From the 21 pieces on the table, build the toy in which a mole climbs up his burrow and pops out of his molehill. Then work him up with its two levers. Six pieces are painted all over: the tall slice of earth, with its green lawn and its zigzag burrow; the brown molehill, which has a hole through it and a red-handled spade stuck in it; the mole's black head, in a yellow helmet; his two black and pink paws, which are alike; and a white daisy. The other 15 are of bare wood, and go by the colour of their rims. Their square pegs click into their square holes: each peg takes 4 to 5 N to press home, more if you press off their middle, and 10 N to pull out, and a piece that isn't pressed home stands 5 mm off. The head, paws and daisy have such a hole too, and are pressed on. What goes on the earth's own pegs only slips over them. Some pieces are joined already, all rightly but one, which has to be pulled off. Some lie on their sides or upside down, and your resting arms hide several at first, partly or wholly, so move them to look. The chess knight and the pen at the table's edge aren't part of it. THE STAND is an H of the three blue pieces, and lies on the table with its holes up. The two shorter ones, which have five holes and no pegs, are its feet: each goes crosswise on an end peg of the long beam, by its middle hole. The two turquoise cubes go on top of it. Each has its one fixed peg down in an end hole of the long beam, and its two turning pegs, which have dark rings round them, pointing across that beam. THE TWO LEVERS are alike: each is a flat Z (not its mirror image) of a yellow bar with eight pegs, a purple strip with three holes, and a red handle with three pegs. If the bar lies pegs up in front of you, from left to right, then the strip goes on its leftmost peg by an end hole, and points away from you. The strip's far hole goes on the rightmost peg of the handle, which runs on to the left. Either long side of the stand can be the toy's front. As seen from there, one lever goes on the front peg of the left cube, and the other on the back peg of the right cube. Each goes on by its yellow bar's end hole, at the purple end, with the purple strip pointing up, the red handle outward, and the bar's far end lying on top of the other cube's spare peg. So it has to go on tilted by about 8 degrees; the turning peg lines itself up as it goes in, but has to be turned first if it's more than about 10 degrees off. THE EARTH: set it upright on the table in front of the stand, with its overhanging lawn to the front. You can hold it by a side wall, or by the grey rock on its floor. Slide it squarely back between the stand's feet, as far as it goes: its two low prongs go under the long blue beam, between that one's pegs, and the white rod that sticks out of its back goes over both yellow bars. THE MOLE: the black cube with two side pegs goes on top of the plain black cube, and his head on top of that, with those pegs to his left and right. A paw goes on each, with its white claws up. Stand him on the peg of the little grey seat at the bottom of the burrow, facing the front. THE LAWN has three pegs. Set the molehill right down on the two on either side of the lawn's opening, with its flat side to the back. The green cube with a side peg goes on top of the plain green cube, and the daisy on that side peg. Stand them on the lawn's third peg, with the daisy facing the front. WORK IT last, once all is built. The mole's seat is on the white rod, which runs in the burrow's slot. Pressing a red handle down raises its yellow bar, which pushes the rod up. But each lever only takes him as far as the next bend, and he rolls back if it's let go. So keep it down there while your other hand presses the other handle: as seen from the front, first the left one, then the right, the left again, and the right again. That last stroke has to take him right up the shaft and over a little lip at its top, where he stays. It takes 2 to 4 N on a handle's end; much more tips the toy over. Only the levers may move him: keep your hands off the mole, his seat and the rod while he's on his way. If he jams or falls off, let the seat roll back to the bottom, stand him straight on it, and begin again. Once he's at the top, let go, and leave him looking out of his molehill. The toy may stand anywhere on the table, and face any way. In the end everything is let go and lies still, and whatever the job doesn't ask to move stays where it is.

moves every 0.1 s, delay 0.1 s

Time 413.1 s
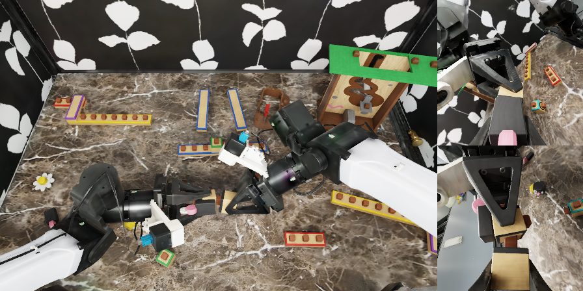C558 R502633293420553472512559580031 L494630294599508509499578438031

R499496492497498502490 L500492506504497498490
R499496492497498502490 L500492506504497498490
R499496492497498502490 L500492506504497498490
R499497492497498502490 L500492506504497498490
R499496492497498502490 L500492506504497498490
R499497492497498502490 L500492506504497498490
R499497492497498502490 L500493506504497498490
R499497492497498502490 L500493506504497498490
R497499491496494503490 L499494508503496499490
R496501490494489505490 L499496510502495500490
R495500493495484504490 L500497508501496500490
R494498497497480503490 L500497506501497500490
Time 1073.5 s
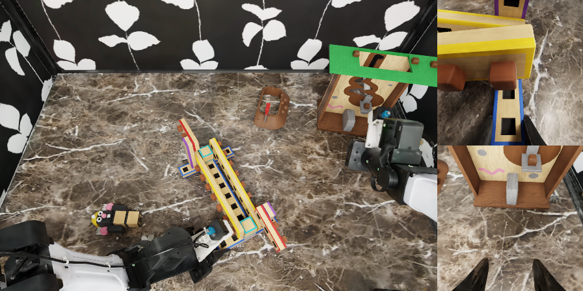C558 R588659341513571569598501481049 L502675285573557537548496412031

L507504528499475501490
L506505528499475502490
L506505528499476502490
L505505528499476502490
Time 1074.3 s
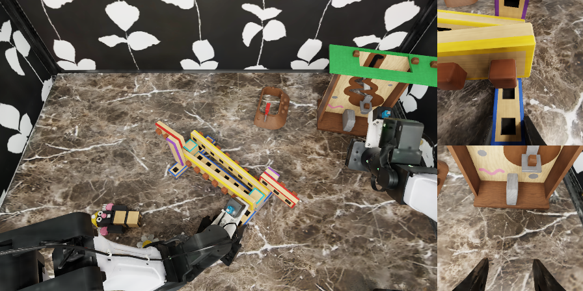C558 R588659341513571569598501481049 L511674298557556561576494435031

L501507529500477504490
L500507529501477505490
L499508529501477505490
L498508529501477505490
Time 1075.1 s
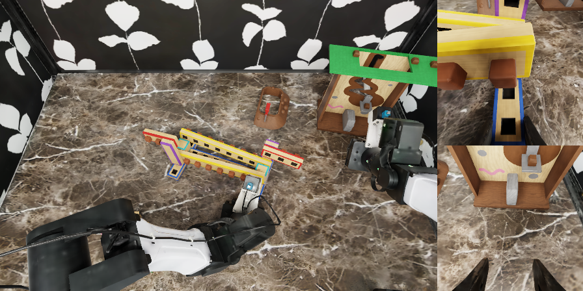C558 R588659341513571569598501481049 L520673313534556576593492464031

L491509533500477506490
L489509534500477507490
L487510533500477507490
L484511524500481507490
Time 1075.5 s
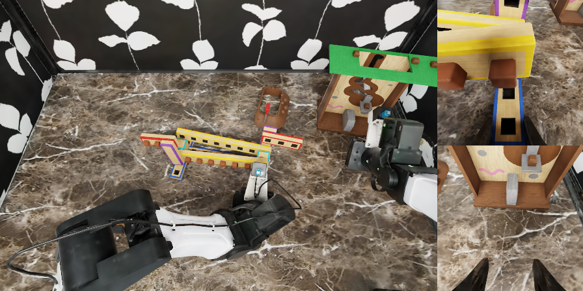C558 R588659341513571569598501481049 L524673322522556580598491480031

L483512520500483508490
L484513517500485508490
L485513518500485508490
L485515513500488509490
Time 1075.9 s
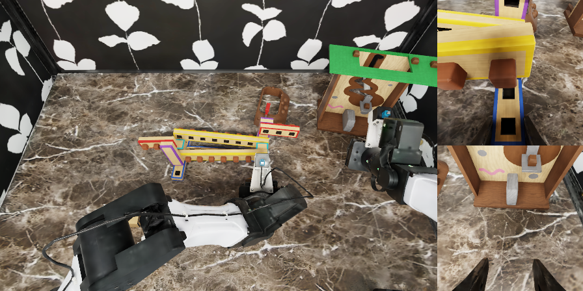C558 R588659341513571569598501481049 L526673327512556582599491491031

L486516508499491508490
L487518505499493508490
L488519504499493508490
L488518504499494508490
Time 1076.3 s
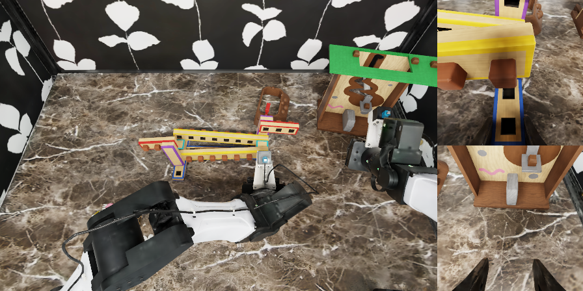C558 R588659341513571569598501481049 L527674329509556582600493494031

L489518502499494508490
L489517501499495508490
L489515501500495507490
L489514501500495507490
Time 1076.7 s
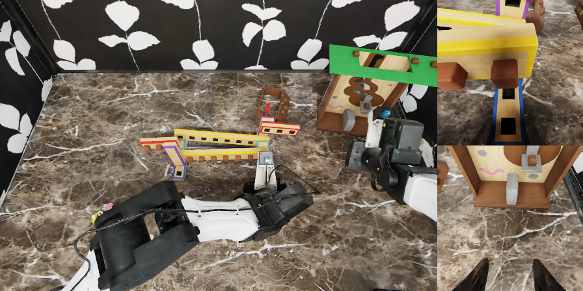C558 R588659341513571569598501481049 L527676330507556582600495495031

L488513501500496506490
L488512501500496506490
L488512500500496506490
L488512500500496506490
L488512501500496506490
L488512500500496506490
L488512500500496506490
L488512501500496506490
L488512501500496506490
L488512500500496506490
L488512500500496506490
L491512501500497505490
L493512501500497503490
L495511501500498502490
L497511501500499501490
L498512501
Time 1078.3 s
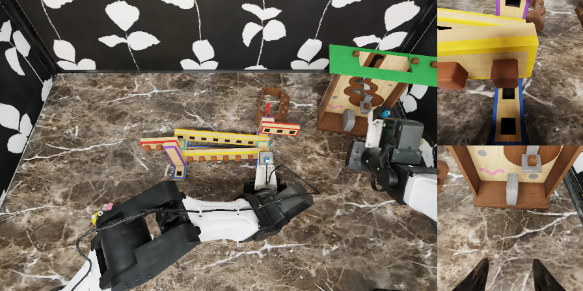C558 R588659341513571569598501481049 L527676330507556583600495496031

L499512500499500500490
L498512501
L498512501
L499511500
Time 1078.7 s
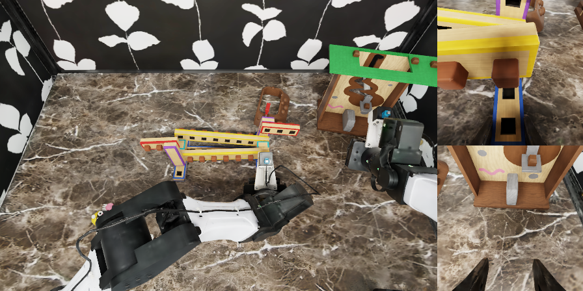C558 R588659341513571569598501481049 L527676330507556583600494495031

L499511501
L498511501
L498511501
L499511501
L498511501
L498511501
L499511501
L499511501
L499511501
L498511501
R501500506 L499505501499499501533
R502499513 L499499501499499501533
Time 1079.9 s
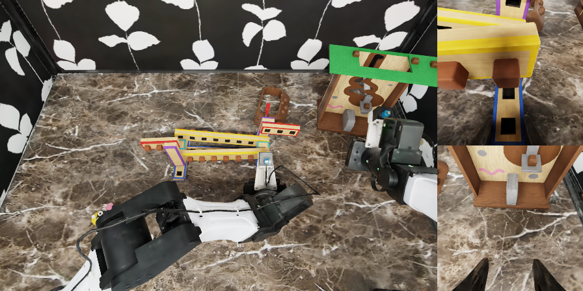C558 R588659341513571569598501481049 L527676330507556583600494495033

R505497525 L499499501499499501528
R506495533 L497501500498499502500
R507496539 L496495495498499503500
R509498539 L495489490498500503500
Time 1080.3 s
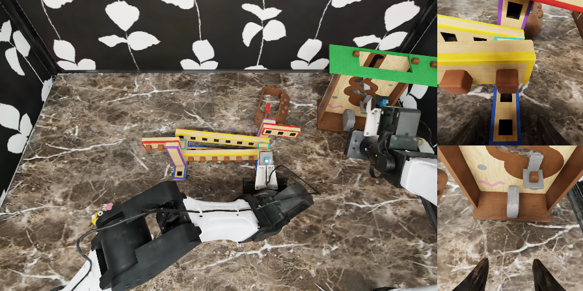C558 R589658350513571570598501481049 L528676330508555583600492496062

R508505531 L490477482498501504500
R506512522 L483467476497501505500
R503513511 L483473476497502506500
R501510506 L471487480495504508500
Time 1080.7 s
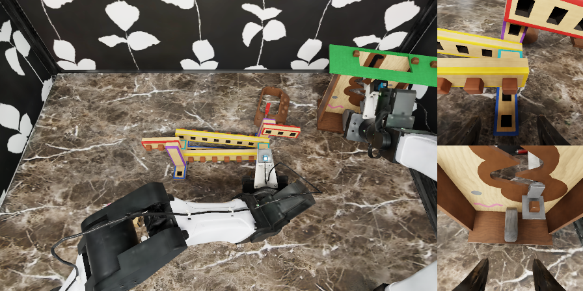C558 R592659361514571569598500480049 L527667328510554583599489495062

R501505505 L457503484493506511500
R502502506 L451511486491508513500
R501501506 L453506490491510510500
R501500504 L456499494492511508500
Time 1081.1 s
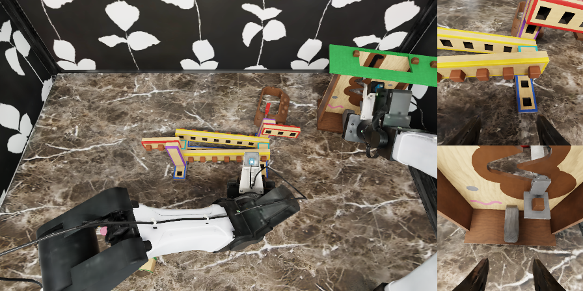C558 R592661361513572568598500481049 L517665323511558581599493491062

R501499503 L457500493492512507500
R501499503 L458501491491513508500
R501499503 L458504490490514508500
R501499503 L458506489490514509500
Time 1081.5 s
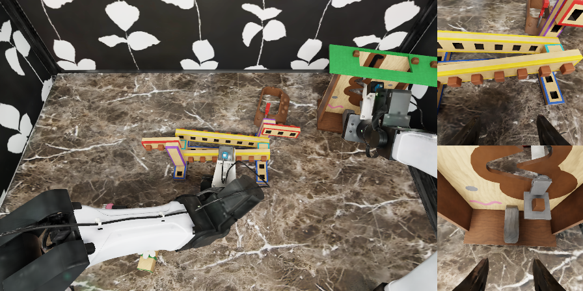C558 R592661362513572568598500481049 L502662322516562577599495484062

R501499503 L457506488490515509500
R501499503 L457507487490515509500
R500499503 L458508486490515509500
R499500502 L458509484489515509500
